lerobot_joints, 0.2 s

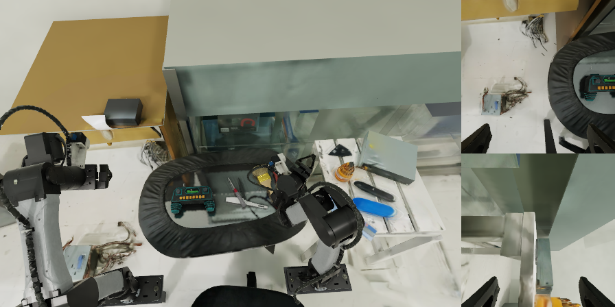R joints 23 104 25 78 69 -90, 362 -327 142, 70 -71 0, 1 0 100, 78. L joints 12 76 99 -84 5 12, 272 351 308, 48 1 -87, -2 -100 -2, 93. Camera -87 -35 978, 52 -1 -85, -6 -100 -2
{"right_j1.pos": 23.0, "right_j2.pos": 104.0, "right_j3.pos": 25.4, "right_j4.pos": 78.0, "right_j5.pos": 68.6, "right_j6.pos": -90.2, "right_grip.pos": 84, "left_j1.pos": 11.7, "left_j2.pos": 76.1, "left_j3.pos": 99.0, "left_j4.pos": -84.3, "left_j5.pos": 5.3, "left_j6.pos": 11.8, "left_grip.pos": 100}

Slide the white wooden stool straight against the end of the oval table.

{"right_j1.pos": 25.7, "right_j2.pos": 96.8, "right_j3.pos": 25.7, "right_j4.pos": 70.2, "right_j5.pos": 67.1, "right_j6.pos": -90.5, "right_grip.pos": 84, "left_j1.pos": 11.7, "left_j2.pos": 76.1, "left_j3.pos": 99.0, "left_j4.pos": -84.3, "left_j5.pos": 5.3, "left_j6.pos": 11.8, "left_grip.pos": 100}
